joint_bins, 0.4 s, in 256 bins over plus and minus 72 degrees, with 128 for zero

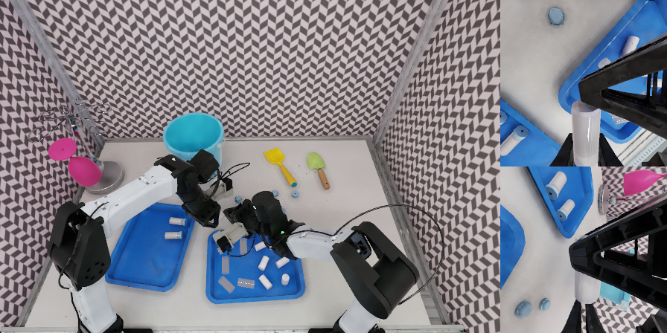R joints 39 93 42 27 -15 -95, 321 15 127, 51 75 -41, 26 32 91, 6. L joints -34 106 91 -67 14 6, 287 58 129, -6 -27 -96, -66 -71 24, 22. Camera -124 -63 881, 64 1 -77, 0 -100 -1

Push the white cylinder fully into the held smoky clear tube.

126 128 129 123 123 125 11 128 128 128 127 128 128 47
